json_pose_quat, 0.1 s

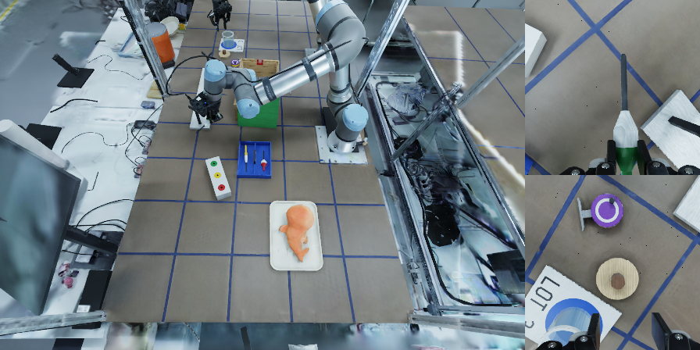R 704 -390 190, 1 0 -100, 83 56 1, 46. L 688 366 177, 24 -10 -97, 72 -65 24, 21. Camera 455 1131 1014, -2 -48 -87, -100 -1 3
{"right": {"position": [0.704, -0.390, 0.190], "rotation": [0.002, 0.470, 0.883, 0.002], "gripper": 0.046}, "left": {"position": [0.688, 0.366, 0.177], "rotation": [0.094, 0.903, 0.410, 0.088], "gripper": 0.021}}

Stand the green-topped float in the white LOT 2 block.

{"left": {"position": [0.686, 0.385, 0.187], "rotation": [0.157, 0.865, 0.473, 0.060], "gripper": 0.000}}
